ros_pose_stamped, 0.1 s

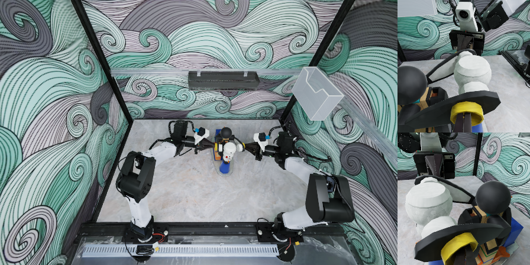R 348 -169 205, 34 93 -15, 94 -34 6, 0. L 344 -8 215, -4 -99 -15, -100 5 -4, 0. Camera -138 68 869, 66 -1 -75, 0 -100 0
right_pose: {position: {x: 0.3476, y: -0.1685, z: 0.2051}, orientation: {x: -0.608, y: -0.452, z: -0.546, w: 0.357}}
right_gripper: {position: 0.0000}
left_pose: {position: {x: 0.3441, y: -0.0084, z: 0.2149}, orientation: {x: 0.514, y: -0.559, z: 0.458, w: 0.462}}
left_gripper: {position: 0.0000}

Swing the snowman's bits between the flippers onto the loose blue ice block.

right_pose: {position: {x: 0.3478, y: -0.1697, z: 0.2158}, orientation: {x: -0.604, y: -0.456, z: -0.556, w: 0.345}}
left_pose: {position: {x: 0.3440, y: -0.0084, z: 0.2137}, orientation: {x: 0.514, y: -0.559, z: 0.458, w: 0.463}}
